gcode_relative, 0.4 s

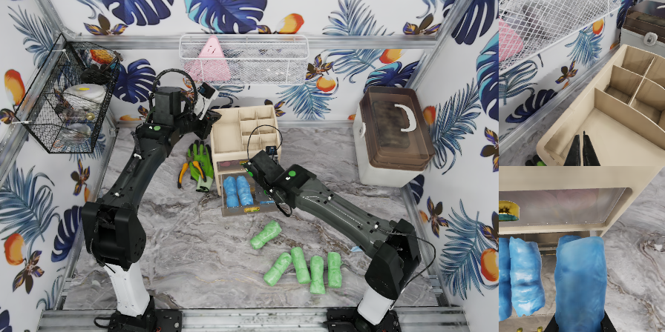R 347 -50 188, 53 1 -85, 6 -100 3, 27. L 530 113 295, 63 -64 -44, -73 -68 -4, 5. Camera -86 26 944, 56 -1 -83, -1 -100 1

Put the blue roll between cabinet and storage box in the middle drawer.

T1 G91 G1 X4.0 Y32.7 Z-0.9 A-0.1 B-1.0 C2.4 S21.2
T2 G91 G1 X0.0 Y0.0 Z-0.3 A0.0 B0.3 C0.1 S5.4
